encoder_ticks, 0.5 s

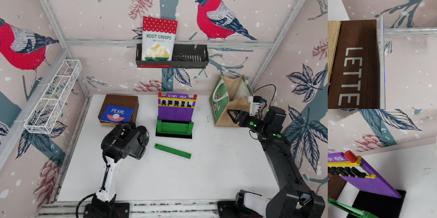R joints -16 67 53 -11 -45 15, 368 -287 281, 81 50 -31, 29 -79 -53, 59. L joints -26 128 46 81 -73 -89, 431 284 100, 67 75 -1, 3 -1 100, 4. Camera -128 72 919, 63 -3 -78, -2 -100 2
1870,2814,2651,1925,1540,2219,59,1756,3501,2571,2973,1220,1030,4

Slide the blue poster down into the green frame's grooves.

2002,2671,2483,2066,1629,2535,60,1723,3331,2491,2885,1262,1030,0
